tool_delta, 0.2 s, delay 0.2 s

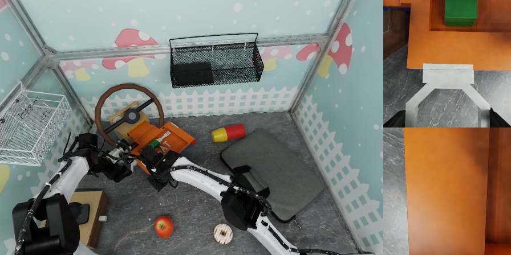R -158 792 376, -27 94 22, 66 2 75, 0. L -315 754 420, 34 86 38, 75 0 -66, 80. Camera 861, -3 77 64, 100 3 0

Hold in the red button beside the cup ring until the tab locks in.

R479500475501509499557 L501501501499501500512
